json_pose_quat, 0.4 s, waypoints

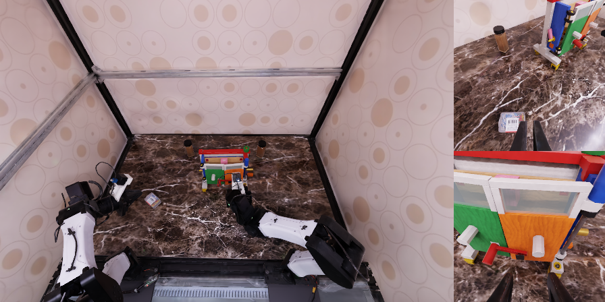R 303 -92 141, 91 15 -39, 17 -99 2, 36. L 235 294 199, 67 -55 -50, -63 -78 1, 9. Camera -121 -72 885, 64 2 -77, 2 -100 -1
{"right": {"position": [0.303, -0.092, 0.141], "rotation": [0.039, -0.831, -0.076, -0.550], "gripper": 0.036}, "left": {"position": [0.235, 0.294, 0.199], "rotation": [0.169, 0.817, -0.286, 0.471], "gripper": 0.009}}

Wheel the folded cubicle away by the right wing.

{"right": {"position": [0.306, -0.099, 0.151], "rotation": [0.041, -0.818, -0.049, -0.571]}, "left": {"rotation": [0.168, 0.817, -0.287, 0.472]}}
